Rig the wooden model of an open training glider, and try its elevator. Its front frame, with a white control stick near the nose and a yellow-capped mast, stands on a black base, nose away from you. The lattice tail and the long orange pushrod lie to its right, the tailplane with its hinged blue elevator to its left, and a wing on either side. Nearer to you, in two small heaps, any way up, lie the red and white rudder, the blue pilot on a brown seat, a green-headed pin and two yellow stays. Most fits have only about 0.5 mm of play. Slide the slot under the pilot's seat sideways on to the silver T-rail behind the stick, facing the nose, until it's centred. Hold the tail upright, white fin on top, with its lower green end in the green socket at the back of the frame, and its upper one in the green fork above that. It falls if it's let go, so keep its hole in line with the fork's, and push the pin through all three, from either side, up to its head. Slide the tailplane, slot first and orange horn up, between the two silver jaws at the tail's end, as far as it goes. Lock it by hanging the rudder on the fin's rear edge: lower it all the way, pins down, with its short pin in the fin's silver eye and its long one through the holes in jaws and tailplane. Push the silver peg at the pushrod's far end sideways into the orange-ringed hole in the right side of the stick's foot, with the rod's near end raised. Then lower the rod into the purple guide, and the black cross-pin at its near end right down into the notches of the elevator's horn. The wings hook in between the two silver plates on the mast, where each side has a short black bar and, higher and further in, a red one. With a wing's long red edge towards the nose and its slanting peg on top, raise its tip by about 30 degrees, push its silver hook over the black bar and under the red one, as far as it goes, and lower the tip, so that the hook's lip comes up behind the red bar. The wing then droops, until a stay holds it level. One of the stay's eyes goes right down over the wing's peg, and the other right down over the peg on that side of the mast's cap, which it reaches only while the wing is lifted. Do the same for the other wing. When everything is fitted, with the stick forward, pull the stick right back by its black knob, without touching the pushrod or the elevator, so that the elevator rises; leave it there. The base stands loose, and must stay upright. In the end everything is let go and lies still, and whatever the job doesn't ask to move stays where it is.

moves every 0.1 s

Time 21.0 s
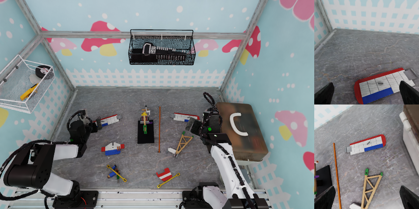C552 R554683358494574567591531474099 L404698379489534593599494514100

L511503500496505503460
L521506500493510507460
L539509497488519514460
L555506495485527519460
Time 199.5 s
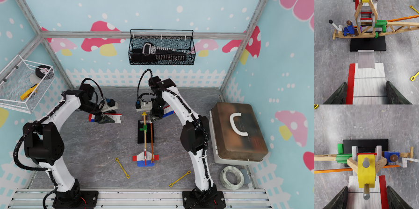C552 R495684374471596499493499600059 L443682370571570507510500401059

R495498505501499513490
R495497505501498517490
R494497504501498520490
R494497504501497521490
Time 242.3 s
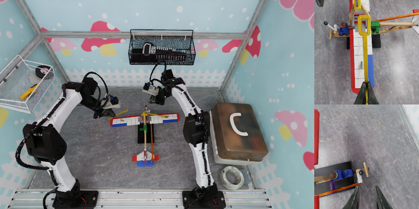C552 R492684402436575516517494598025 L445674367561579503507498400004

R497511500 L533519514502496493497
R498510500 L526510516505497495497
R498505500 L515497519507497495497
L508493517507498496497
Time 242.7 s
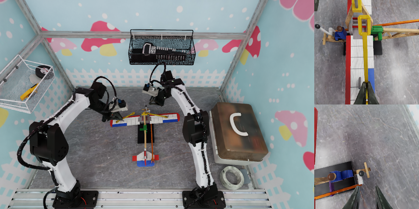C552 R492687402436575514517497598025 L453682368564577503510496401004

L505493513506499496497
L504493511505500497497
L504494509504500497497
L504493509504500497497
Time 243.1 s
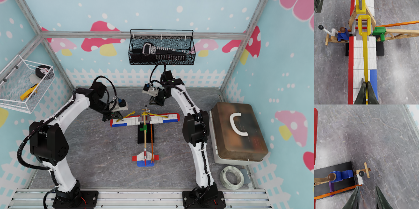C552 R492687402436575514517497598025 L453682369564577504510497401004

L503493508504500497497
L502494507503500498497
L501495505
L500496504
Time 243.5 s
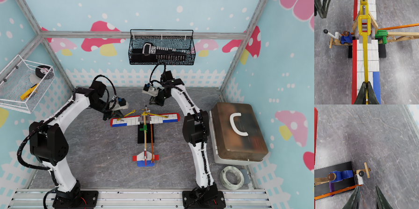C552 R492687402436575514517497598025 L454681370566575506510499401004

L500498503
hold
hold
L499502500
L499502500
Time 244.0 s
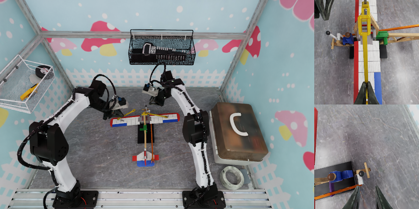C552 R492687402436575514517497598025 L454680371566575507510500401004

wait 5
L501502500
L503504500
L504505500
L505506499
L504506498
